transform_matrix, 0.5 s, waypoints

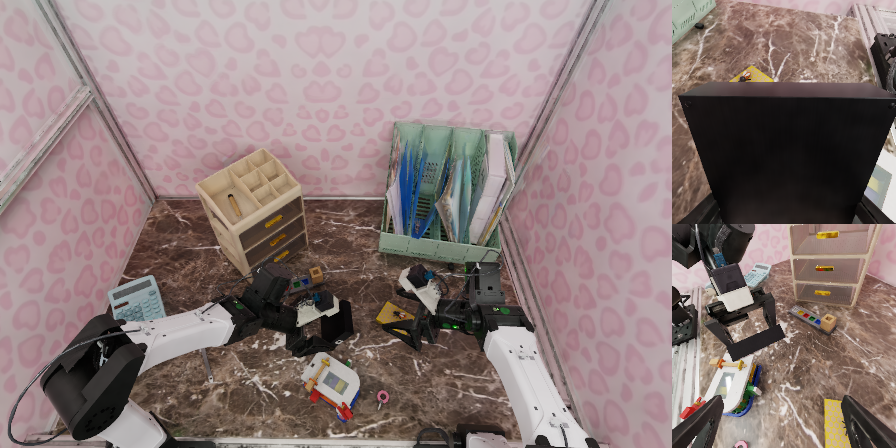R 246 -169 206, 29 85 -43, 90 -40 -17, 95. L 237 -25 119, 2 -81 -58, -99 -8 9, 77. Camera -103 -57 912, 63 2 -77, 1 -100 -1
right matrix: 0.317 0.902 0.294 0.246 0.343 -0.398 0.851 -0.169 0.885 -0.169 -0.435 0.206; gripper: 0.095
left matrix: 0.117 -0.993 0.017 0.237 -0.575 -0.081 -0.814 -0.025 0.810 0.085 -0.581 0.119; gripper: 0.077

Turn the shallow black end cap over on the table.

right matrix: 0.052 0.992 0.113 0.270 0.082 -0.117 0.990 -0.091 0.995 -0.042 -0.087 0.232; gripper: 0.096
left matrix: -0.008 -1.000 0.006 0.279 -0.070 -0.005 -0.998 0.001 0.998 -0.008 -0.070 0.186; gripper: 0.063
